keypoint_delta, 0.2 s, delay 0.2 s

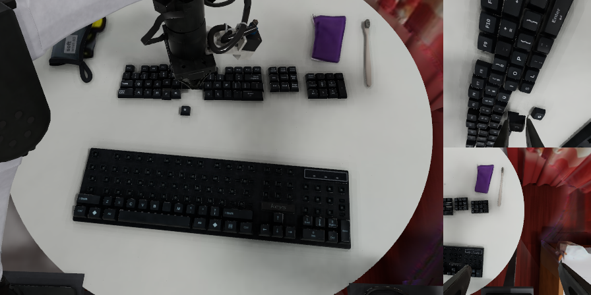R 349 240 243, -1 89 46, 100 3 -4, 92. L -59 484 355, -1 100 1, 26 1 -97, 16. Camera 535, -2 91 42, 100 2 0

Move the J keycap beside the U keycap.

R500500500500499500500499500 L506486500493501507511500501
